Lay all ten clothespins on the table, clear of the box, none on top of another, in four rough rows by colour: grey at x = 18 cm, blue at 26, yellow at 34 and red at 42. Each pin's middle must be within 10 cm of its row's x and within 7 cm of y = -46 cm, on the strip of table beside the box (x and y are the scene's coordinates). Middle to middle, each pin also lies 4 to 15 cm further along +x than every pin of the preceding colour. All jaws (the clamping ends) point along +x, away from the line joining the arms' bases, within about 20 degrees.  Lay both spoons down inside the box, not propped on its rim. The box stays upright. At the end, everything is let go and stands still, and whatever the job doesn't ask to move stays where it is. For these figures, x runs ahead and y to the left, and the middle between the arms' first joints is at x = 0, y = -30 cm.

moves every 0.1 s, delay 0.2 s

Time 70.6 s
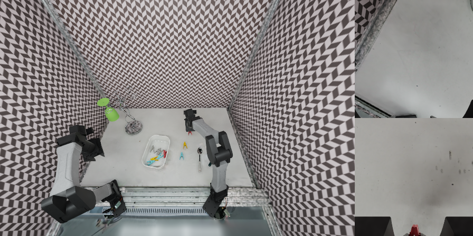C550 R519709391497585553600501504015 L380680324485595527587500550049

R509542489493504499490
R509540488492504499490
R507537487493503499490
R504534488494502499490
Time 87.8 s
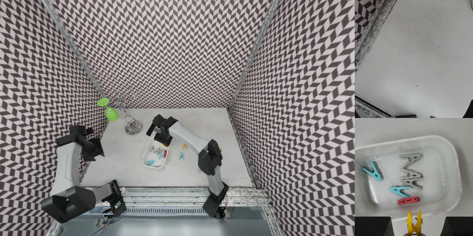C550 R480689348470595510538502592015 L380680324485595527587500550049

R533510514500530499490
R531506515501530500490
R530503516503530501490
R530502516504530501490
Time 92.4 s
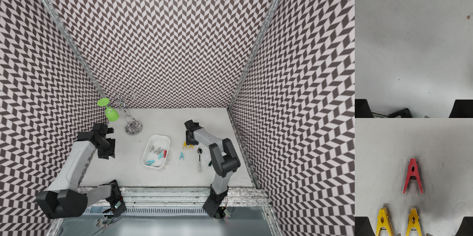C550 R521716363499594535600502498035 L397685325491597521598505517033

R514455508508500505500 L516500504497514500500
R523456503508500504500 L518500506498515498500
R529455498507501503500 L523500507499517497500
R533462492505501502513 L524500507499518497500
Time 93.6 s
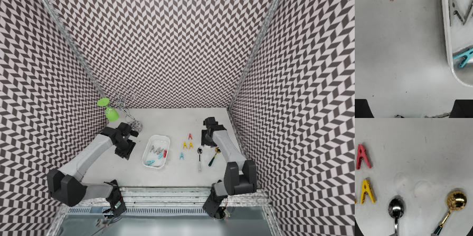C550 R546697350503595531599501488048 L415690327501599510593503464033

R535482482502500500500 L533506507499526495500
R531484483502499500500 L534506507499527494500
R529485484502498500500 L534506508499527494500
R526486486502498499500 L535507508500527494500
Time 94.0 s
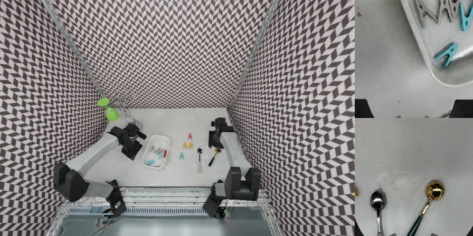C550 R558694345505596529599500484048 L423693328506600507582499443033

R524487487502498499500 L537508507500527494500
R521488489503498499500 L537508506500526493500
R520489491503499499500 L536508506500524493500
R514489493503498499500 L526504505500517495500
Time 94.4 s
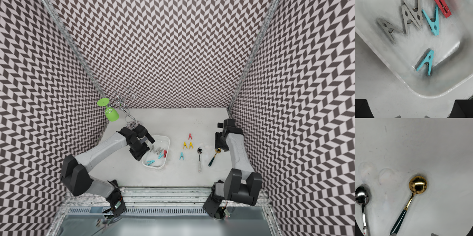C550 R566693341506596527598499482048 L432697329511599503564495423033

R513492494501499499500 L524504506501515495500
R513493495501500499500 L523504508501513495500
R512493496 L521504507501511495500
R508493497 L516505504500509497500
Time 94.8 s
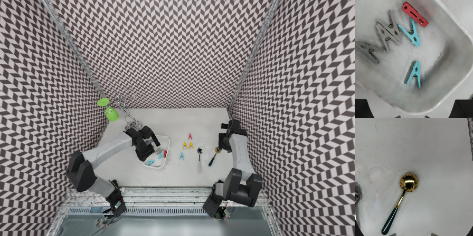C550 R571693339507596527598498481048 L439699330515599500550492414033

R505493498 L513506501500508498500
R503493499 L512507500499507498500
R503493499 L511508499499506498500
R503493499 L508507499498505499500
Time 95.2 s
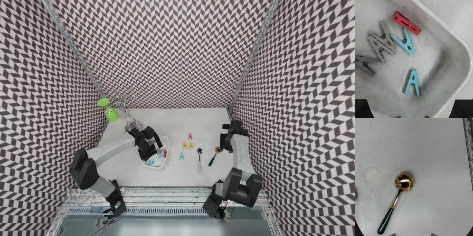C550 R573693338508596526598498481048 L442701331517599499543491410033

R503493499 L509507500499504499500
R502493500 L510507502500504498500
R501493501 L510506503500503498500
R501493502 L507505500499503499500
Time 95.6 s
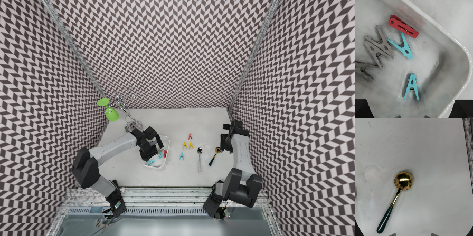C550 R573693338507596526598498481048 L444703332517598498541491409033

R501493502 L506504499
R501494503 L506503499
R501496502 L506502499
R501498501 L506502499
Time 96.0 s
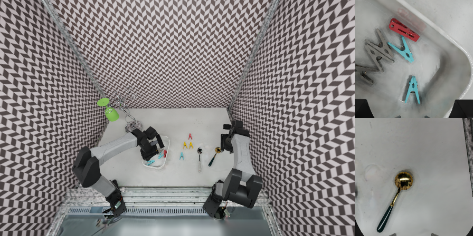C550 R573692338507596527598498481048 L444704332518598498540491409033

L505501500
L504500501
L503499501
L502499501
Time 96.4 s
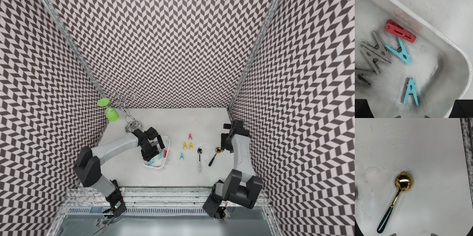C550 R573691338507596528598498481048 L445704332518598497538490408033

L502499502
L501499502
L501499501
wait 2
L504506502
L508513504501501499500
L505512501
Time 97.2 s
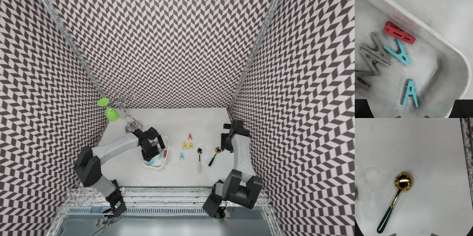C550 R573691338507596528598498481048 L446705332519598497538490408033

L502514498
L501515496498501502500
L500516495497501502500
L498516493497501503500
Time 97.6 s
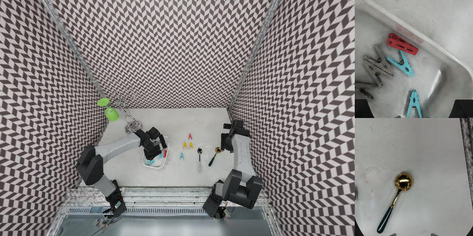C550 R573691338507596528598498481048 L450707335521598500536492407033

L497515494497500503500
L497516493497500503500
L495515492497500503500
L494515492497500503500
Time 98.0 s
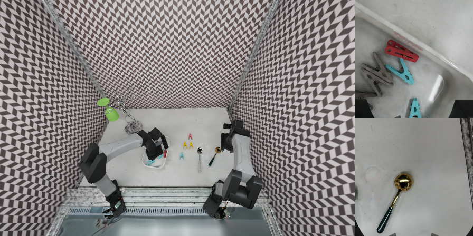C550 R573691338507596528598498481048 L452710336522598500535492407033

L493516491497500503500
L492516491496500504500
L491514489496500504500
L491512490496500504500
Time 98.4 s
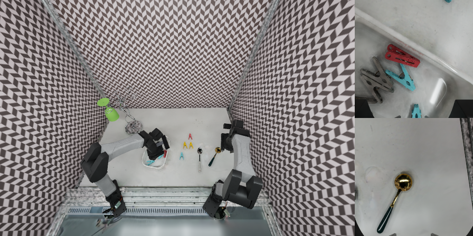C550 R573691338507596528598498481048 L453712337522597501534493406033

L491510490497500503500
L491509491497499503500
L491509490497499503500
L491509490497499503500
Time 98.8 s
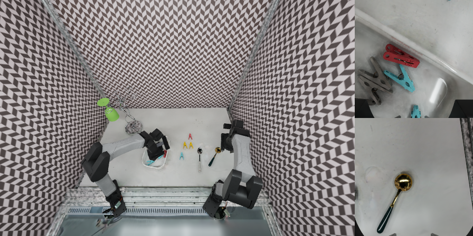C550 R573691338507596528598498481048 L453713337522598500534492406033

L493507492498500503500
L496503496
L498501499
hold
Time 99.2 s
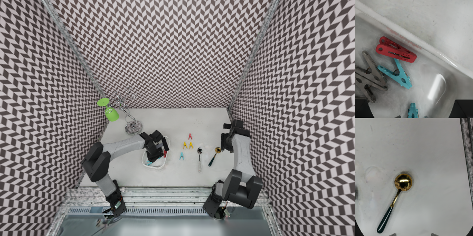C550 R573691338507596528598498481048 L452715334520598498534491406033

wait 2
L499503501499499501500
L499506501
L499508500498499502500
L499510500498499502500
L499511501498499502500
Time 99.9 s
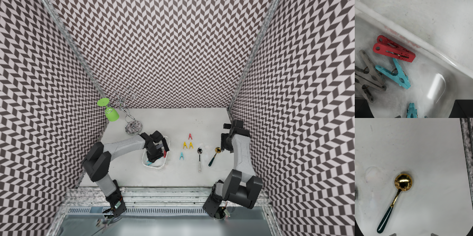C550 R573691338507596528598498481048 L451715334519598497534490406033

L499508501
L499506501
L499506501499499502500
L499505501
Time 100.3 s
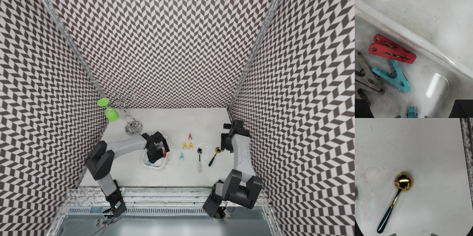C550 R573691338507596528598498481048 L451718334518598495534489407033

L499504501
L500501502
hold
hold
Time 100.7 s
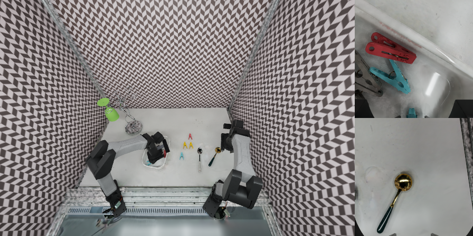C550 R573691338507596528598498481048 L451719333517598494535488407033

hold
hold
L501499502
L501499502
L501499502
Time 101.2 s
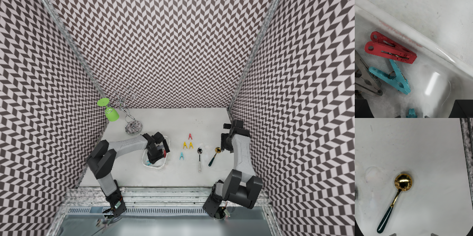C550 R573691338507596528598498481048 L451720333516598494535488407033

L501499502
L501499502
L501499502
L501499502
L501499502
L501499502
L501499501
L501499501
L501499501
L501499501
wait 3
L500500500500500499467
L500499500500500499467
L500499500500500500482
L500499499500501500488
L500500499500500500488
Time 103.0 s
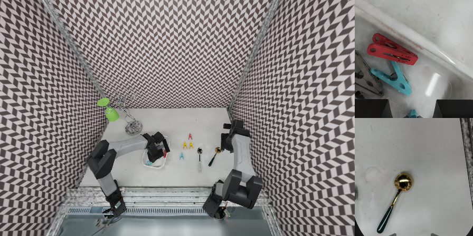C550 R573691338507596528598498481048 L451720334516598494535489407013

L499500500500500500488
L500486501503500497490
L501473501506500495490
L501458501509500492490
L500449500511500490490
L499451499511500490490
L498457498510500491490
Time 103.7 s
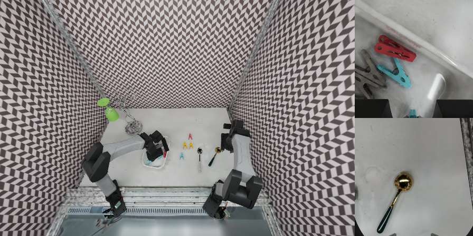C550 R573691338507596528598498481048 L451713334521598499535492407013

L498468497508501493490
L498476497506501495490
L498485497503500497490
L497492497
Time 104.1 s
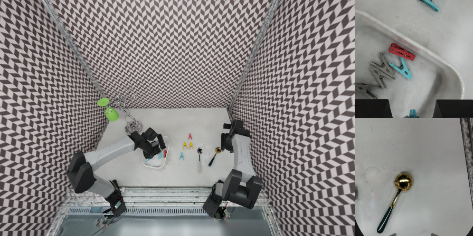C550 R573691338507596528598498481048 L451701334530595510534499406013

L498494498
L498494497
L498494497
L498494497
L499495498
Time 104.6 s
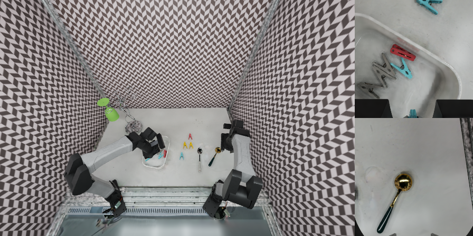C550 R573691338507596528598498481048 L451699334531594511534499406013

L499497499
hold
hold
hold
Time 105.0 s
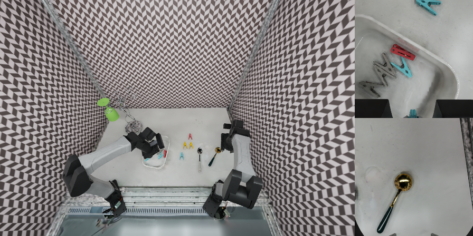C550 R573691338507596528598498481048 L451698334532594512534500406013

hold
L515489507499494501490
L530477515499487502490
L542476521499481501490
L543485516497478502490
L532496508495480503490
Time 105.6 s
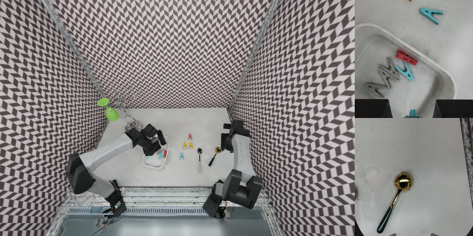C550 R573691338507596528598498481048 L456691336532594514540500408012

L534504509495478503490
L538508510496476502490
L532511508496480502490
L531518506496478502490
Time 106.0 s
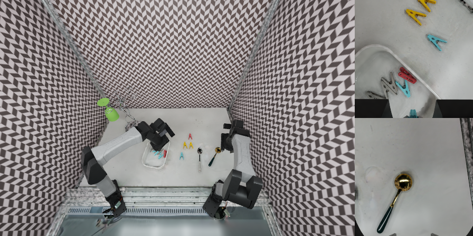C550 R573691338507596528598498481048 L468686340529594517557497418012

L533523507495475502490
L528521506497480502490
L529526506496479502490
L532527508497477501490
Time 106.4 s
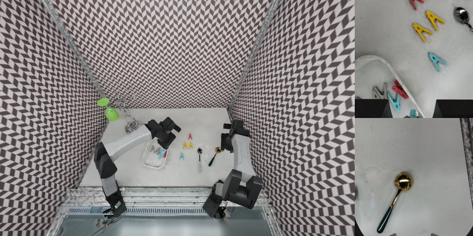C550 R573691338507596528598498481048 L478688343525595520572495431012

L527524507497481501490
L529528505497480501490
L533529507497477501490
L527525506498481501490
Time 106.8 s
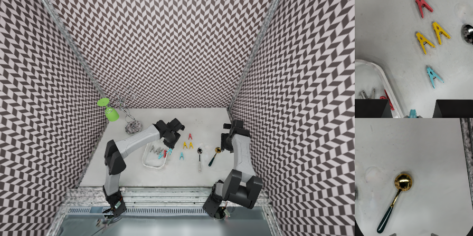C550 R573691338507596528598498481048 L487692344522595522584493446012

L528530505497480501490
L532531506498478501490
L528528506498482501490
L528532504498482501490
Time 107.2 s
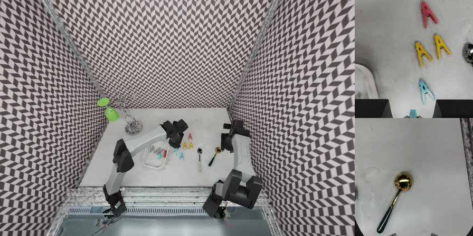C550 R573691338507596528598498481048 L496697347519595525593491464012

L529534505498480501490
L532537506499480501490
L529540504498482501490
L520535501498487502490
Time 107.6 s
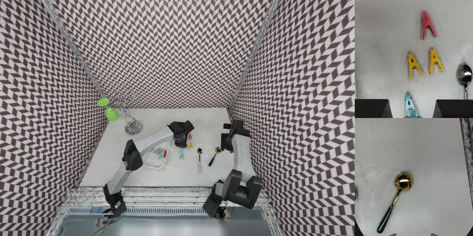C550 R573691338507596528598498481048 L505702350516595528598489481012

L515532502499489501490
L513529502500491501490
L514530503500492500490
L513528501500494501490
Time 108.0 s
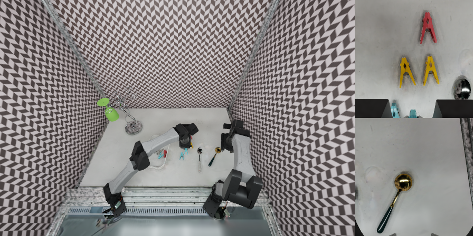C550 R573691338507596528598498481048 L511708351513595529599488494012

L509529498499496502490
L506528497499498502490
L504529496
L500531495498499504490
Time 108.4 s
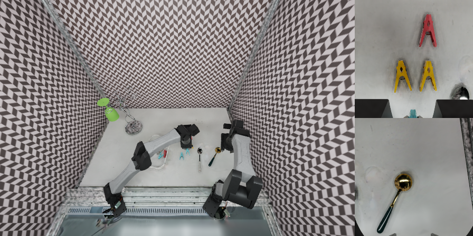C550 R573691338507596528598498481048 L514711352513594530599486500012

L495530490496500505490
L496527490496500504490
L496525489496501504490
L499517491497501502490
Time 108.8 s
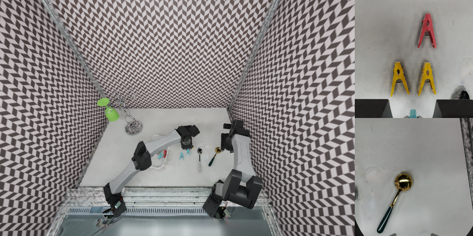C550 R573691338507596528598498481048 L514714352513595530599487501012

L501513492
L501512492
L501510492
L502509493
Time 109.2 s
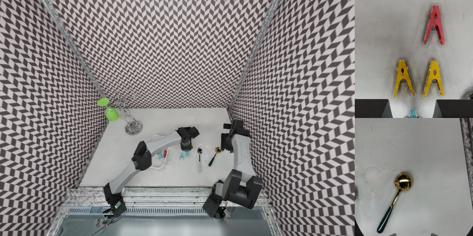C550 R573691338507596528598498481048 L513717351511595529599489501012

L502508493
L502506494
L501505495
L501503497
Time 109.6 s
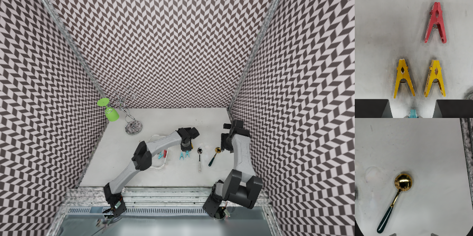C550 R573691338507596528598498481048 L513719350510595528599489500012

L500502499
hold
hold
L499501500500499500514
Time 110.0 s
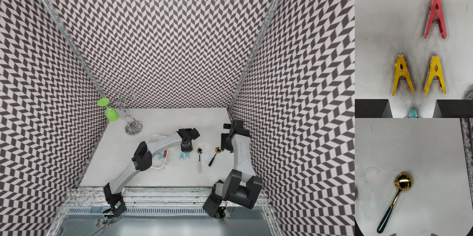C550 R573691338507596528598498481048 L513719349510596528599489500012

L499501500500499500513
L499501500500500500512
L500498501
L501497501
L500497501
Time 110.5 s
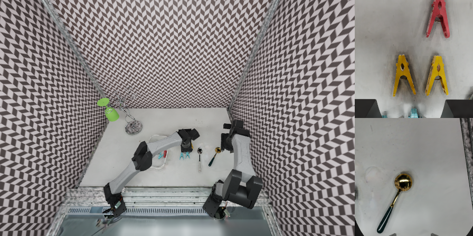C550 R573691338507596528598498481048 L513720349510596527599490501024

L500497501
L503476503503500496500
L505455504505500493500
L505452504505500492500
L504456504505500493500
L493463504501505497500
L480470503497509501500
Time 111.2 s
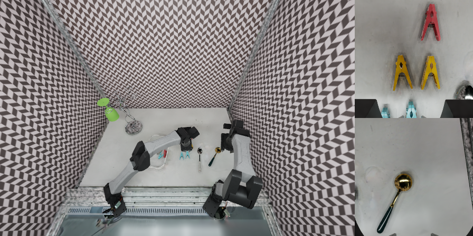C550 R573691338507596528598498481048 L514713349514594530599485500024

L467462504496516500500
L459449510498520497500
L452451509498521497486
L451464504497522499486
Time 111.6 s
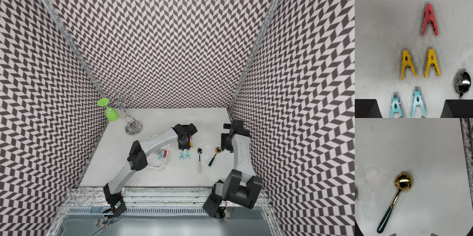C550 R573691338507596528598498481048 L508705348515596524599486492024

L459483497495521502495
L461493495494522503500
L460493496495523502500
L468491499497518501500
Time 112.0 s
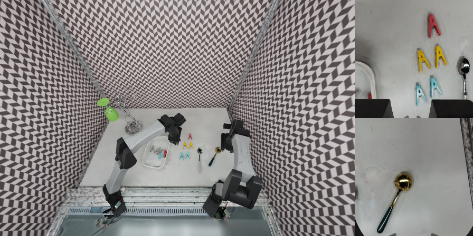C550 R573691338507596528598498481048 L494691350522596519595483474010

L466488501498518499500
L463490501498519498500
L459498500497519499500
L459503501498518499500
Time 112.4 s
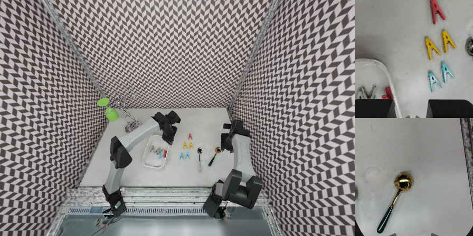C550 R573691338507596528598498481048 L483689350524596510589482459008

L466510502499517498500
L473514504500516497500
L478516504501514498500
L479516502501512500500
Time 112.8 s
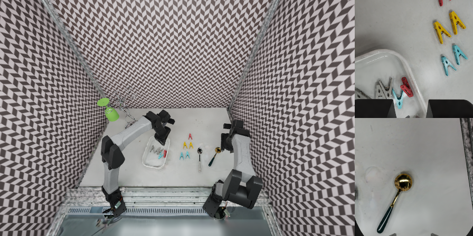C550 R573691338507596528598498481048 L471691350527596504582479446008

L483515502501510501500
L487513503500507501500
L490512504500505500500
L492507504
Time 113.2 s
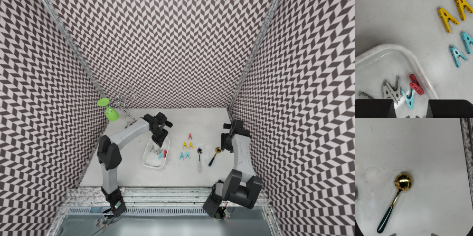C550 R573691338507596528598498481048 L466697350527596500575479437008

L494507503
L496507503500501501500
L496509503
L496510503
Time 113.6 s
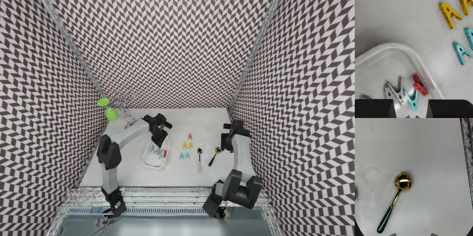C550 R573691338507596528598498481048 L464699350527596499573479435008

L496512503498500502500
L495510503
L496509503
L496509503
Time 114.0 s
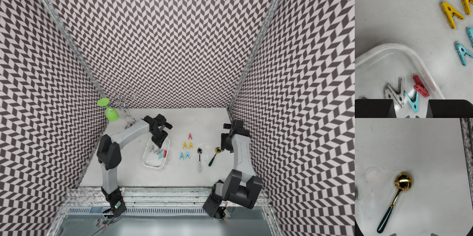C550 R573691338507596528598498481048 L464701350527596499573479435008

L496509503
L496509503
L496509503
L496509503
L497508502
L498506501
L500503500
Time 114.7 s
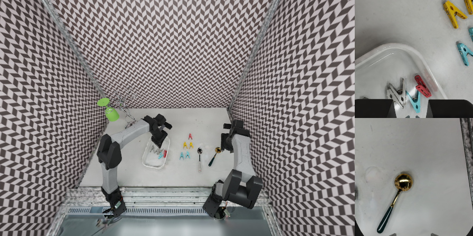C550 R573691338507596528598498481048 L464702351527596499573479435008

hold
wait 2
L502511502501500503500
L503521503501500506500
L503527504502499508500
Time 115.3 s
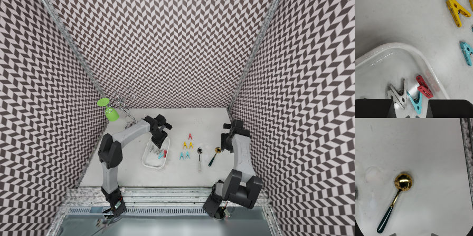C550 R573691338507596528598498481048 L463703351526597498573479435008

L502521502502499507500
L503516501503499505500
L503513501503499505500
L503514500502499505500
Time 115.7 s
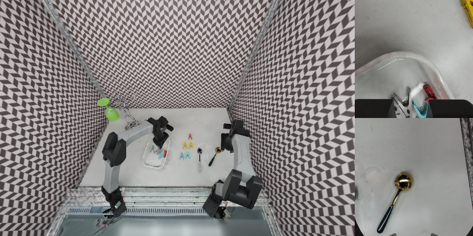C550 R573691338507596528598498481048 L464710353521598499574483435008

L502513499502499505500
L503511500502499503500
L503509501503499502500
L502510501502499502500
